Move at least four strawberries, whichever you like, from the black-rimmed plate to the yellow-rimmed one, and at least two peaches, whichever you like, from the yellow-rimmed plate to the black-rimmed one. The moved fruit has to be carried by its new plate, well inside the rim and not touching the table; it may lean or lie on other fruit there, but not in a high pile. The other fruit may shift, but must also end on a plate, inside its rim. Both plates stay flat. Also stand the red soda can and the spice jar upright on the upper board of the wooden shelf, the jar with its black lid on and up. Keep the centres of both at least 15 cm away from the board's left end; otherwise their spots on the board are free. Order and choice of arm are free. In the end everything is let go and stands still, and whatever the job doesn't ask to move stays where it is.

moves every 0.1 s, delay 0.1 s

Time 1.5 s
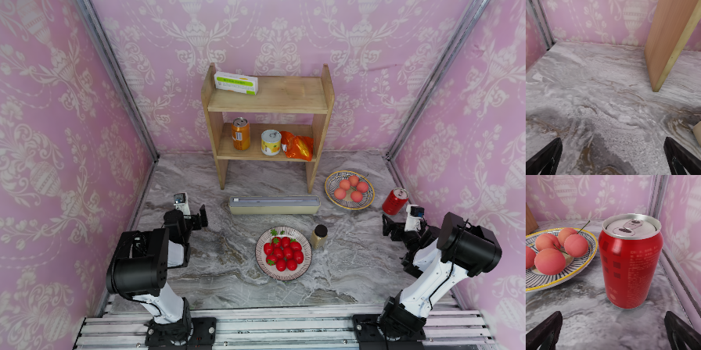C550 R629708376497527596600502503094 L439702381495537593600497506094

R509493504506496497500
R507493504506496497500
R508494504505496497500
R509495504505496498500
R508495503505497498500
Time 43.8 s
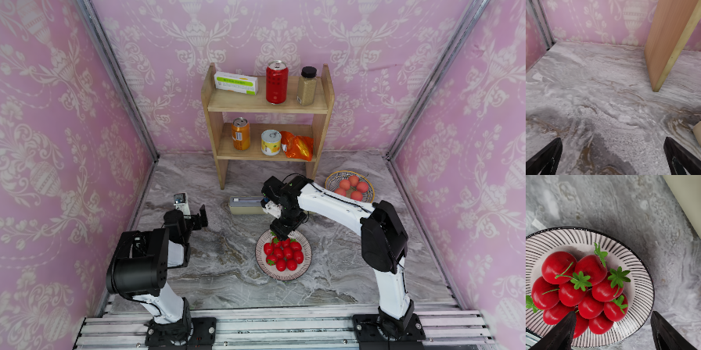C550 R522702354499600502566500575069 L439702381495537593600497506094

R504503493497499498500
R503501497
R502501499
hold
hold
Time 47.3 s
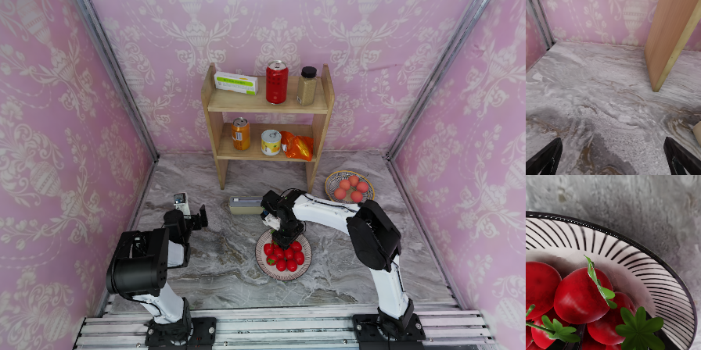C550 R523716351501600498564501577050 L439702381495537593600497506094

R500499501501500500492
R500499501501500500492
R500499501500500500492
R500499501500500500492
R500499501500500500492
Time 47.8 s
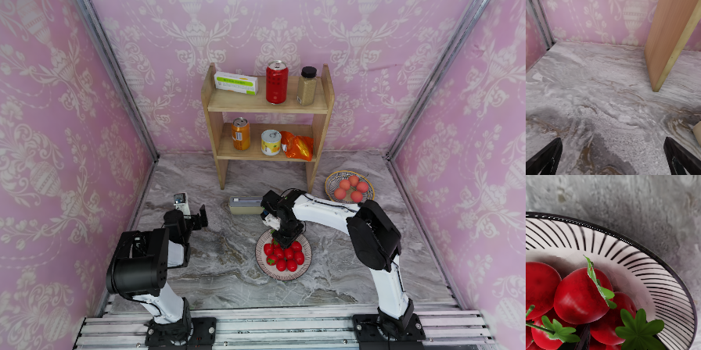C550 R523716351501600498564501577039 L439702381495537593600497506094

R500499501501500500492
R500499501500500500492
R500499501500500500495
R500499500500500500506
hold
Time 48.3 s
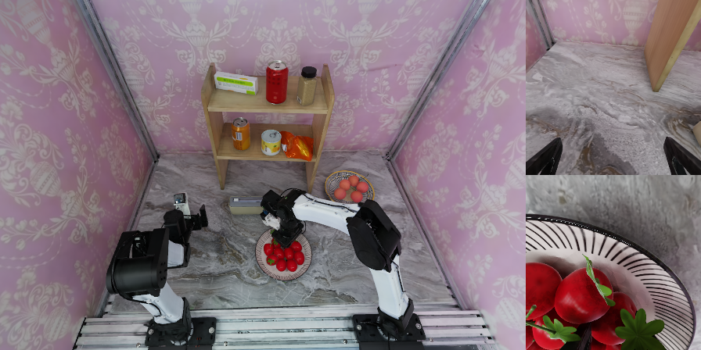C550 R523716351501600498564501577037 L439702381495537593600497506094

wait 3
R502485501500504500500
R504470502500508501500
R514452507501515501500
R524439510501520502500
R537447514502521502500
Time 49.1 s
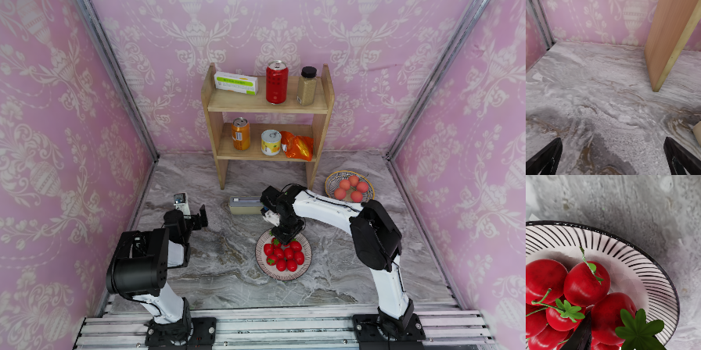C550 R523710353501600498570501572037 L439702381495537593600497506094

R544462516502520502500
R547479514500518501500
R534491507499512500500
R533497508499510500500
R534498510500510501500
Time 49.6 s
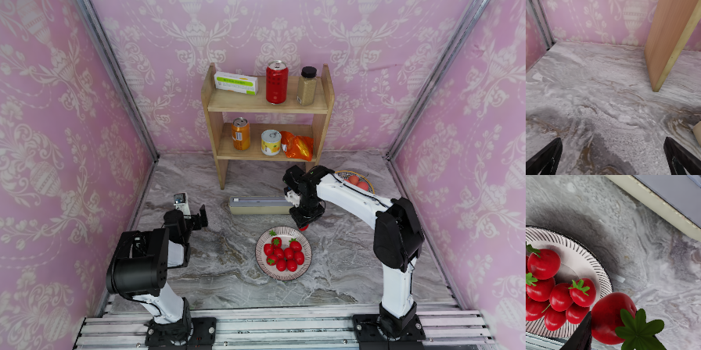C550 R538699361499600500585501553037 L439702381495537593600497506094

R539497514501511502500
R531495514502509502500
R529493517503508503500
R528493518503508503500
R533492522503509503500
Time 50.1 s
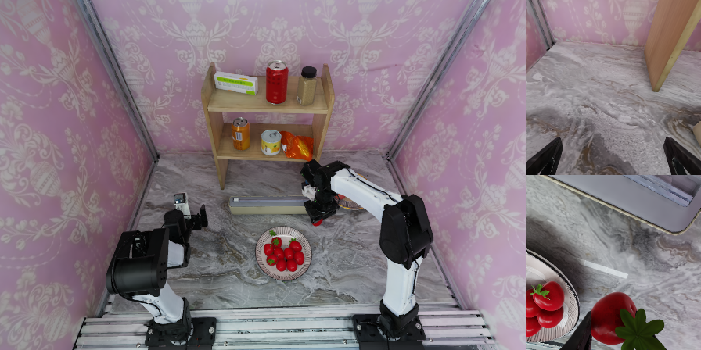C550 R551700366500600498592501540037 L439702381495537593600497506094

R528492519503507502500
R527491521503507502500
R527491523502507501500
R532492526501509501500
R527497519500507500500
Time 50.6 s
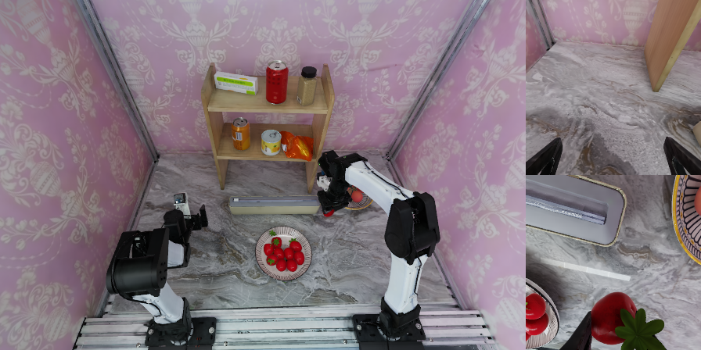C550 R563697376498600501596501527037 L439702381495537593600497506094

R528498517498507500500
R528496518498507500500
R532493525499509500500
R528495518499508500500
R528502516497509500500
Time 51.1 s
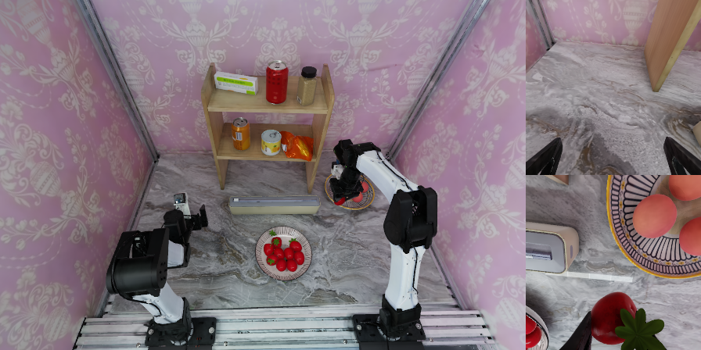C550 R575695386498600502599502514037 L439702381495537593600497506094

R527509516496511499500
R531513522497514499500
R529523517497515499500
R522527510498514500500
R514528507499512500500
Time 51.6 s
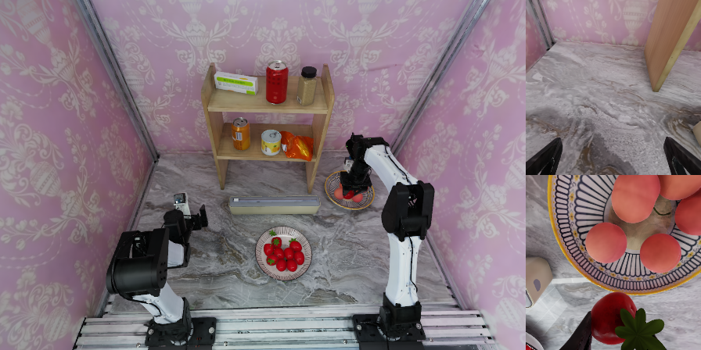C550 R585699394499600499600501499037 L439702381495537593600497506094

R509527507500510500500
R508525507500508500500
R507522505500506500500
R506519503500504500500
R504518502500503500500
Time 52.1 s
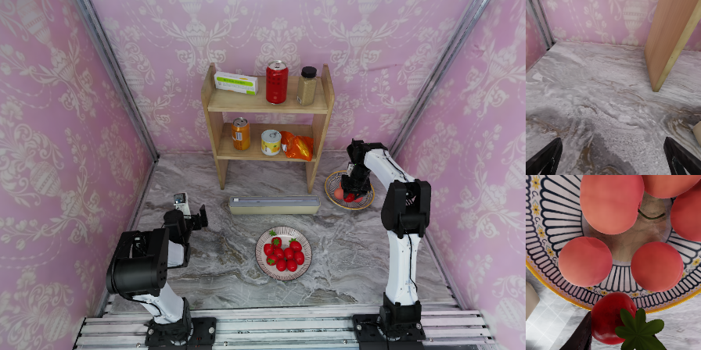C550 R588707396499600498599501489037 L439702381495537593600497506094

R504517502
R504517501
R504517501
R504516501
R504513501
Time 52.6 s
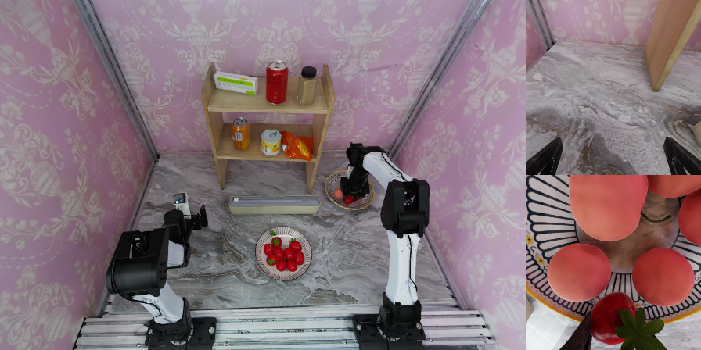C550 R588711396499600498599501488037 L439702381495537593600497506094

R504511500
R504509499
R504508499
R504507499
R504507499
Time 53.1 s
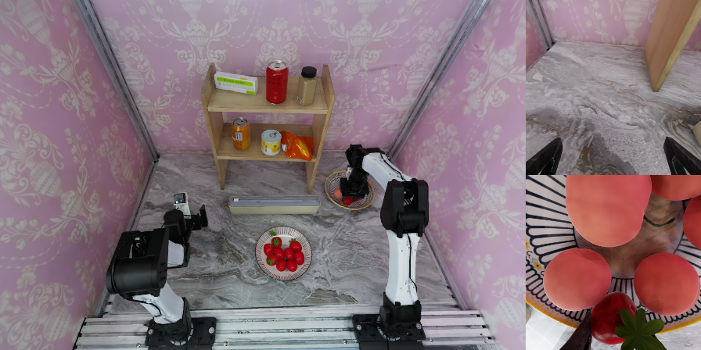C550 R588712396499600499599501488037 L439702381495537593600497506094

R504506499
R502504499
R501502500
hold
hold
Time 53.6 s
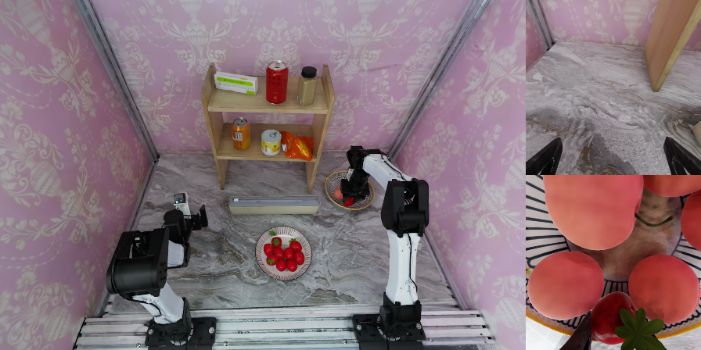C550 R589714396499600498599501487037 L439702381495537593600497506094

hold
R499499500500500500515
R499499500500500500515
R500499500500500500510
hold
hold
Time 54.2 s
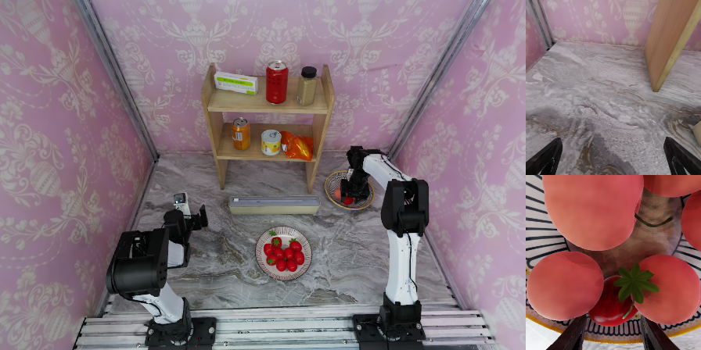C550 R589714396499600498599501487051 L439702381495537593600497506094

hold
R500484500
R500467500501501500500
R487453493
R475447483
R465459473501501500500
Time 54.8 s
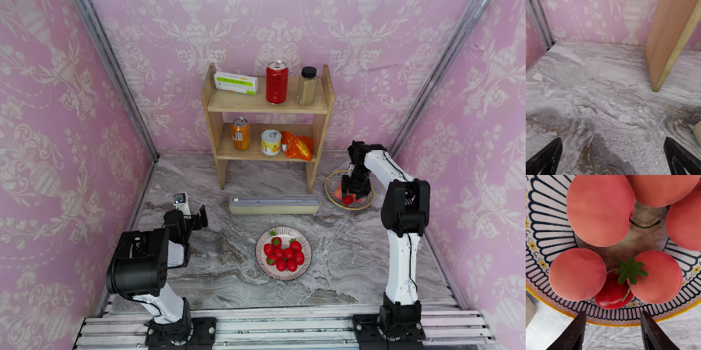C550 R588708397499600498599501485051 L439702381495537593600497506094

R457467471
R457479470503501500500
R470488479503502500500
R471492483504503501500
R469492485505502501500
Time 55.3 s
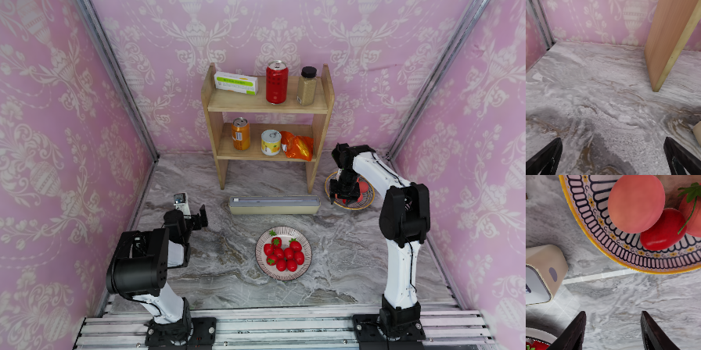C550 R573702385500600496599500487051 L439702381495537593600497506094

R464489482506502501500
R468487487507501501500
R466487486507502501500
R467489485506503501500
R464490482505503501500
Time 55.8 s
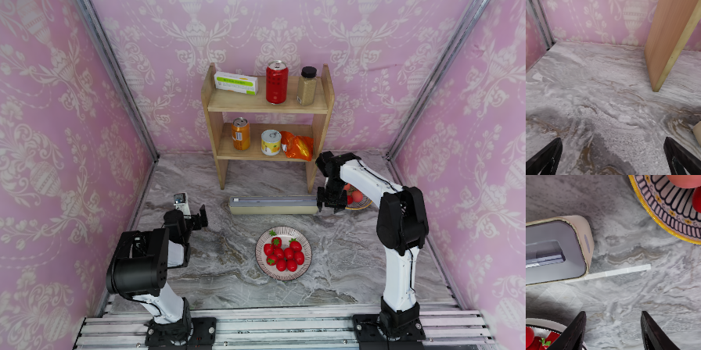C550 R561703377500600497599500486051 L439702381495537593600497506094

R470490486505502501500
R469490485505502501500
R468490484505503501500
R464490481505503501500
R470489484505502502500
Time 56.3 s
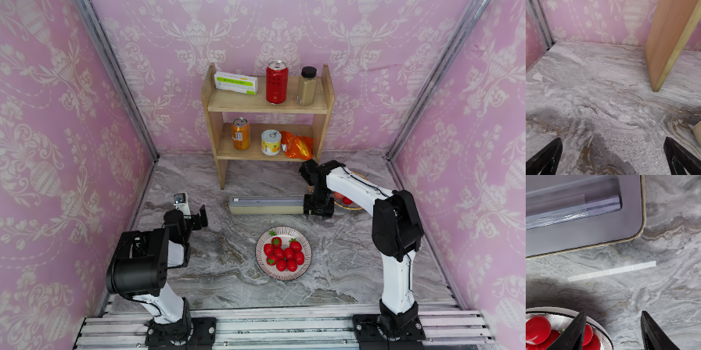C550 R548705370500600497599499485051 L439702381495537593600497506094

R470489484505502502500
R468488484504503501500
R463488482504503501500
R468488485504502501500
R468490485503502501500
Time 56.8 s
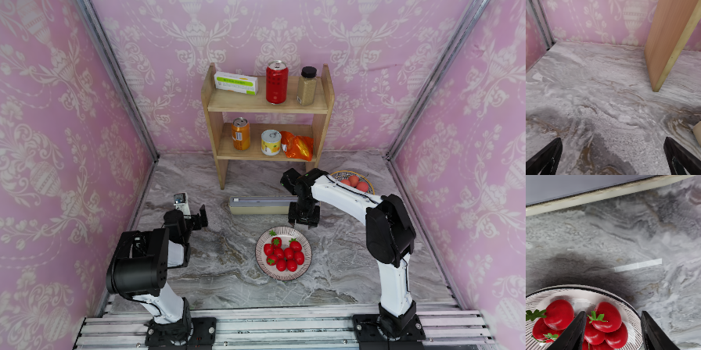C550 R534704362500600498599500485051 L439702381495537593600497506094

R470493486502503500500
R470495486
R472497486
R481497489
R486496492
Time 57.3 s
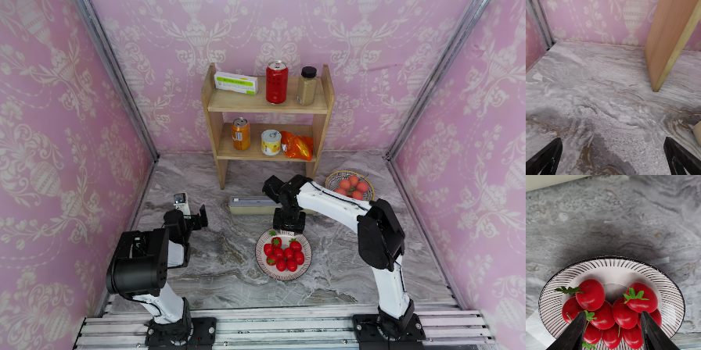C550 R522704356498600500599501484051 L439702381495537593600497506094

R488495493500502499500
R488496493
R488497493
R490497492
R491496493
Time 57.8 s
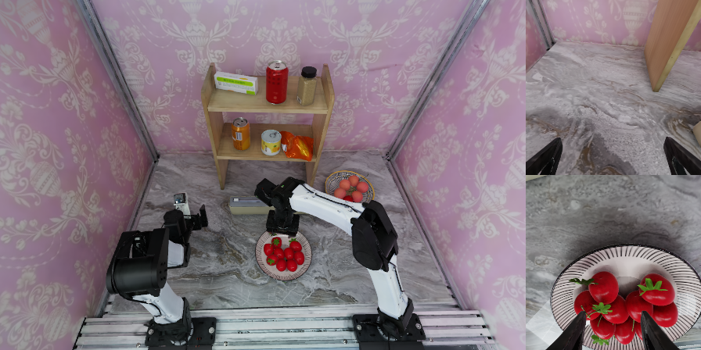C550 R517704354499600500598501482051 L439702381495537593600497506094

R491495494
R490496494
R492496495500499499500
R496497496
R498496497
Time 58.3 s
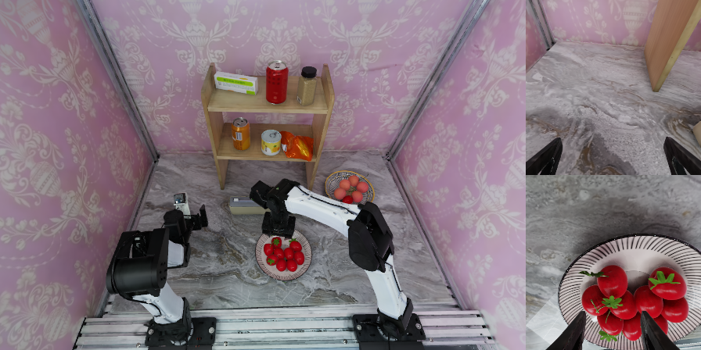C550 R514704352499600499598501482051 L439702381495537593600497506094

R499496497
R499496498
R499496498
R499497498
R499498498
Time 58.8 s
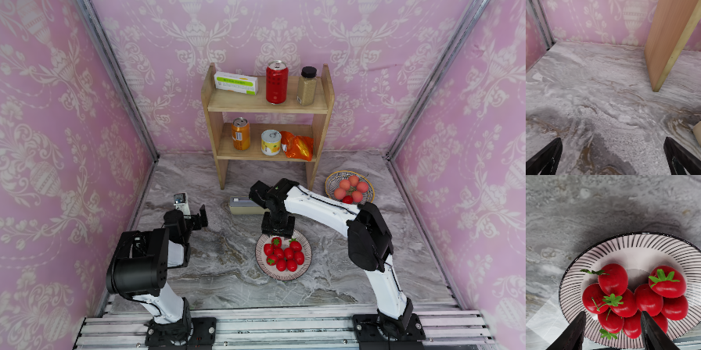C550 R514703352499600499598500482051 L439702381495537593600497506094

hold
hold
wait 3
R502509504
R502518506
R502525506
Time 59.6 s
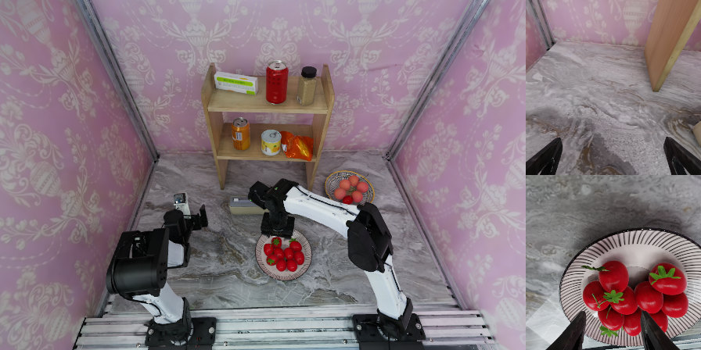C550 R513703351499600499599501483051 L439702381495537593600497506094

R502529505
R502527505
R501521505
R501517505
R501516505
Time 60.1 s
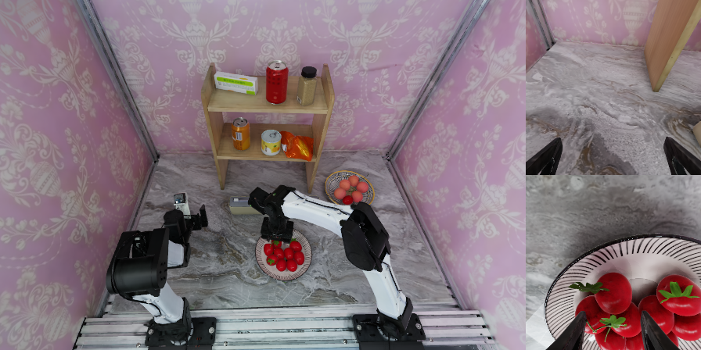C550 R514711351500600499599500483051 L439702381495537593600497506094

R502516504
R503517504
R503516503
R503515503
R503512503
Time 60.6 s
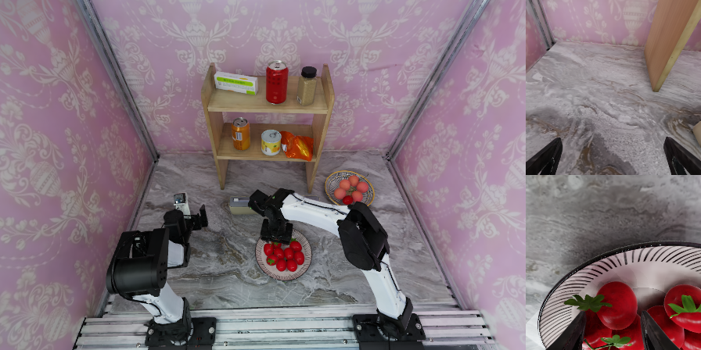C550 R513714351499600499599500483051 L439702381495537593600497506094

R503509503
R504507503
R504507502
R504507502
R504507502
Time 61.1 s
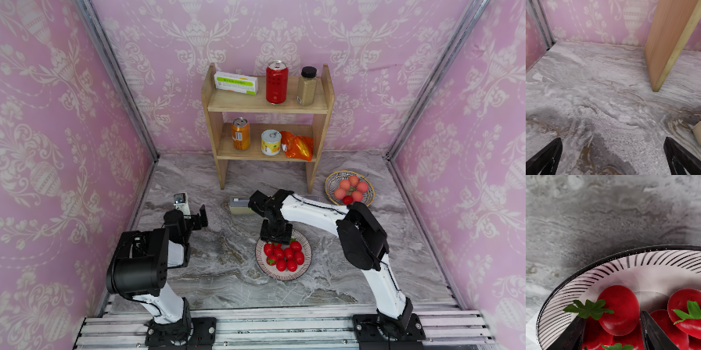C550 R513715352499600499599501483051 L439702381495537593600497506094

R504506502
R503504502
R502502502
hold
hold
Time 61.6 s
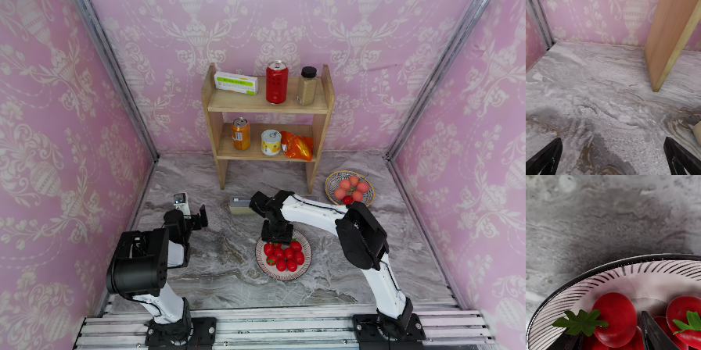C550 R514717352500600499599500483051 L439702381495537593600497506094

hold
hold
R501500499499501500495
R500500499499501500495
R500500499499501500492
R500500499499500500492
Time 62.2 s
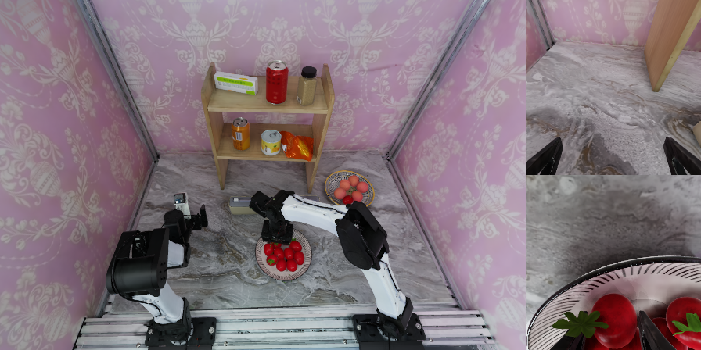C550 R514717352500600500599500483046 L439702381495537593600497506094

R500499499500500500492
R500499499500500500492
R500499499500500500492
R500499499500500500492
R500499499500500500492
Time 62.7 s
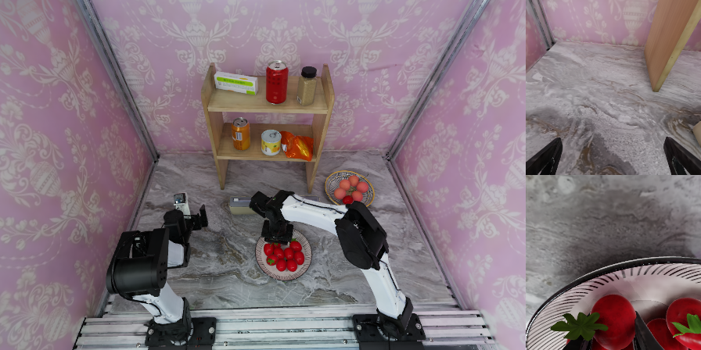C550 R514717352500600499599500483033 L439702381495537593600497506094

R500499499500500500492
R500499499500500500492
R500499499500500500495
R500499500500500500495
R500499500500500500506
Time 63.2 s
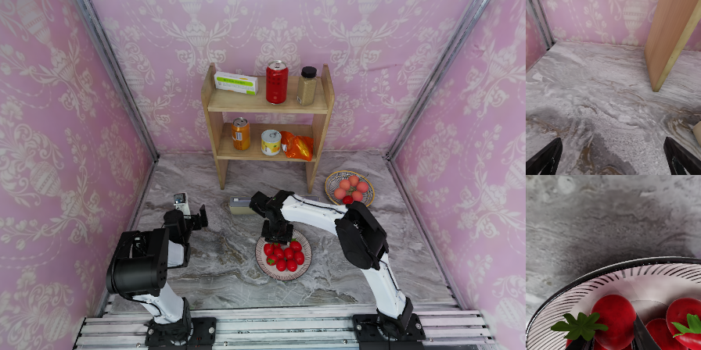C550 R514717352500600499599500483031 L439702381495537593600497506094

hold
hold
hold
R501485501502498501500
R502471503505496502500
R510451509510493503500
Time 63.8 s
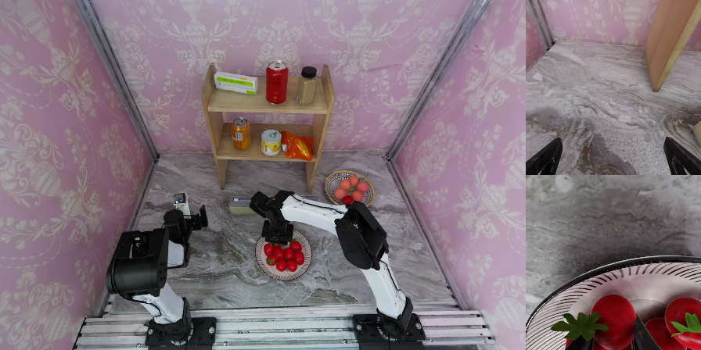C550 R515717352501600499599499484031 L439702381495537593600497506094

R516433515515489506500
R526438521516488506500
R536455523515489505500
R541475523513489502500
R539489524513489502500
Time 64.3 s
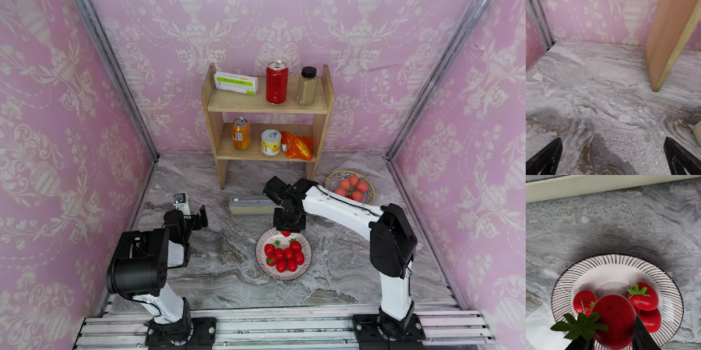C550 R524699356494599511600507493031 L439702381495537593600497506094

R534491527514488504500
R532489530515488505500
R517487526513490505500
R516487528513490505500
R519489529513489505500
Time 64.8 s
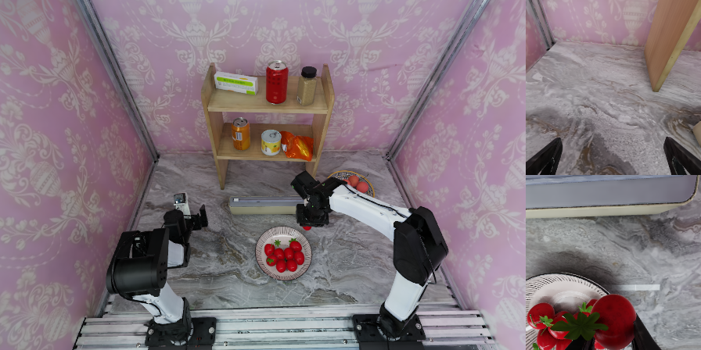C550 R540699363493598518600507502031 L439702381495537593600497506094

R527490530513488505500
R519488526511491505500
R514486528511489505500
R514487530511487505500
R521488533511486504500
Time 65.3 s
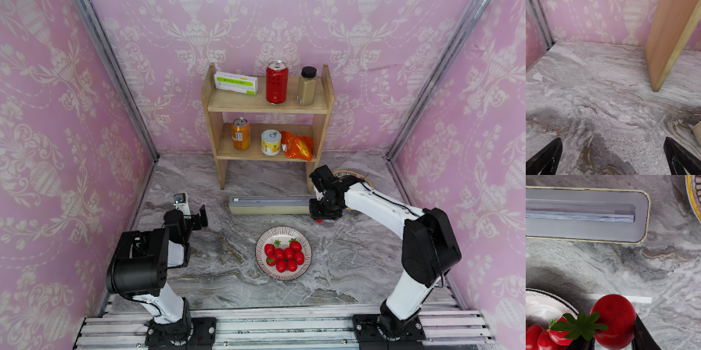C550 R552699371491596525599507511031 L439702381495537593600497506094

R516489528510489504500
R513489529510488503500
R512489532509486502500
R517489539509485501500
R513490535508488502500
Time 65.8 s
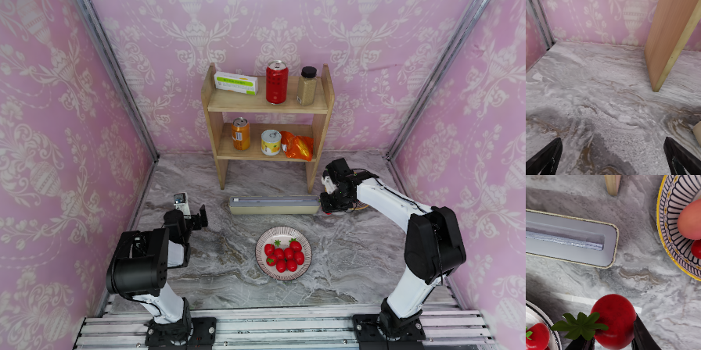C550 R562698379488595528597506522031 L439702381495537593600497506094

R510490536507487500500
R508489538506485499500
R512488546506485499500
R510491534505488500500
R510494532503488498500
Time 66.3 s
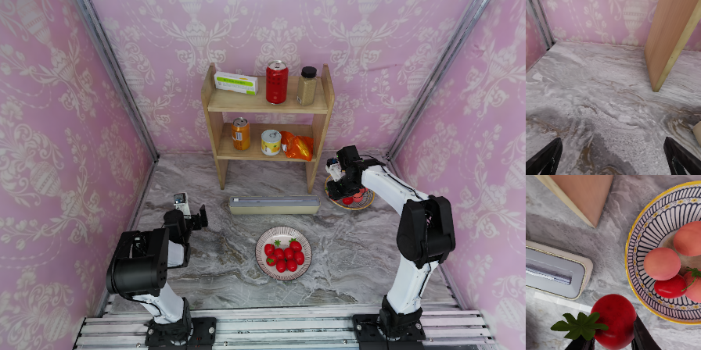C550 R570697393488594531594501533031 L439702381495537593600497506094

R507494534502486496500
R509493544502484495500
R508495532502488497500
R510504527501487495500
R509512527500486493500
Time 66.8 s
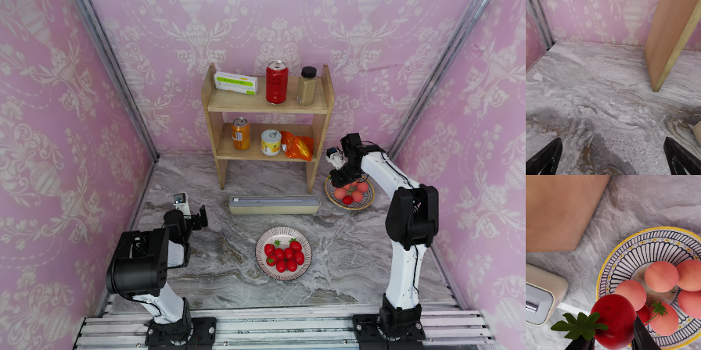C550 R575696406490595530589495545031 L439702381495537593600497506094

R509516535501485492500
R510524531501486492500
R509526523501487492500
R507522518502488493500
R504517519503490495500
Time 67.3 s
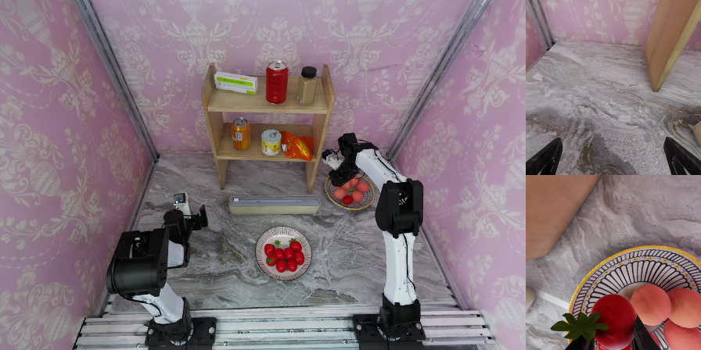C550 R578706414494597525580490559031 L439702381495537593600497506094

R503510520505492497500
R502508519506495498500
R501507517505497499500
R500507516505498500500
R500509515504498500500
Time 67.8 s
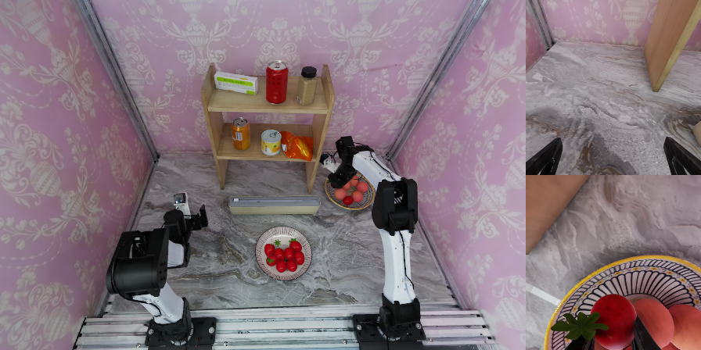C550 R579712416497597524575486564031 L439702381495537593600497506094

R500508515505498501500
R499508514505499501500
R499507514505499501500
R500507511504499501500
R500507509
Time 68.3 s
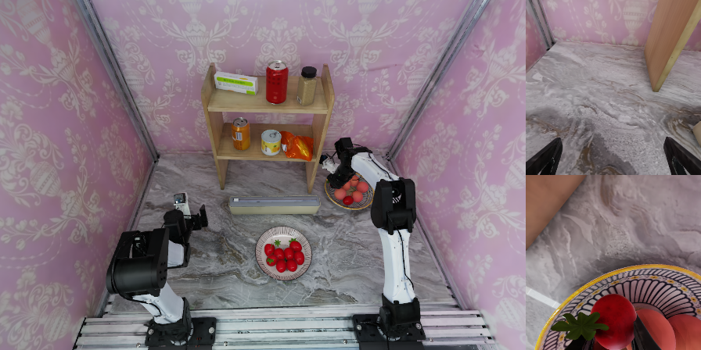C550 R579714418497597526575485565031 L439702381495537593600497506094

R500506508
R500505508
R500505508
R500505507
R500504506
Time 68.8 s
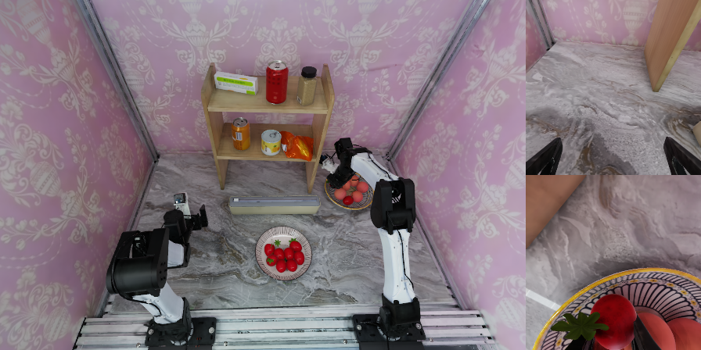C550 R579715419497596527574484565031 L439702381495537593600497506094

R500502504
R500500503
hold
hold
hold
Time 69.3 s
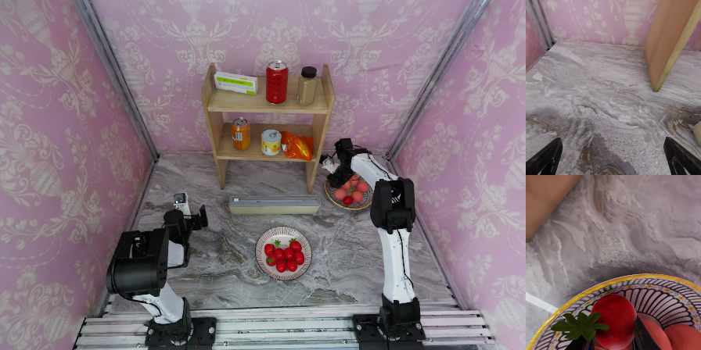C550 R579715420497596528574483565031 L439702381495537593600497506094

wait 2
R499500499499500500517
R499500499499500500517
R499499500500500500511
R499498500
R499497500
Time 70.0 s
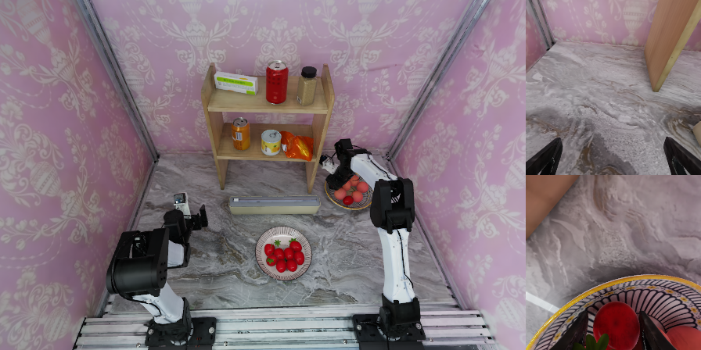C550 R579716420497596528574483565047 L439702381495537593600497506094

R499497500
R500489498498504501500
R500481496497508502500
R500470494494514503500
R501467489491519503500
R502472480488522503500
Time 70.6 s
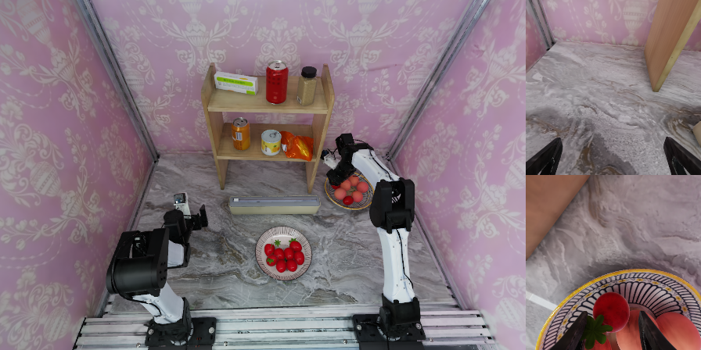C550 R579708421497596528579485560047 L439702381495537593600497506094

R505480470485524503500
R506492463484522503500
R506499465486520503500
R506503469488517502500
R506498475492514501500
